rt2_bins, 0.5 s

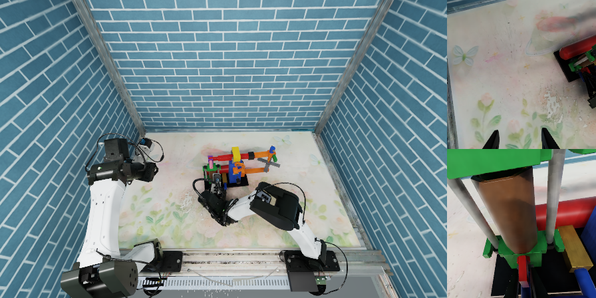R 326 90 46, 92 14 -37, 9 -98 -16, 9. L 279 322 260, 59 -15 -79, -24 -97 0, 40. Camera -123 35 861, 64 0 -77, 0 -100 -1

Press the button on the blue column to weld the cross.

0 126 128 129 102 124 139 202 128 128 128 128 128 128 146
